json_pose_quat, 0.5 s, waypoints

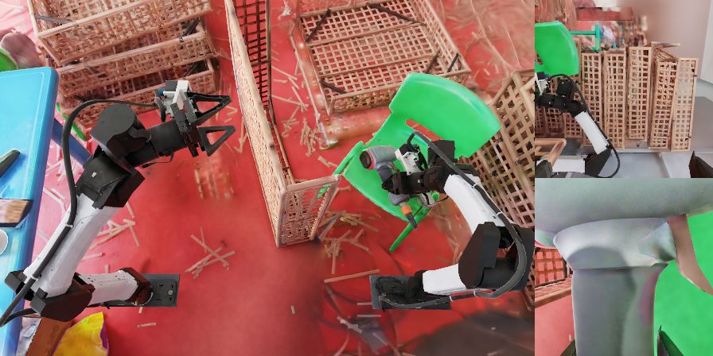R 317 -356 76, 25 41 -88, 19 -91 -37, 47. L 290 99 502, 42 -91 -1, 0 -1 100, 91. Camera -55 11 1032, 38 2 -92, 1 -100 -1
{"right": {"position": [0.317, -0.356, 0.076], "rotation": [0.201, -0.967, -0.071, -0.142], "gripper": 0.047}, "left": {"position": [0.290, 0.099, 0.502], "rotation": [0.688, 0.694, 0.149, 0.152], "gripper": 0.091}}

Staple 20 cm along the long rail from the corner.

{"right": {"position": [0.317, -0.357, 0.043], "rotation": [0.198, -0.968, -0.074, -0.136], "gripper": 0.004}, "left": {"position": [0.290, 0.099, 0.501], "rotation": [0.688, 0.694, 0.150, 0.151], "gripper": 0.092}}
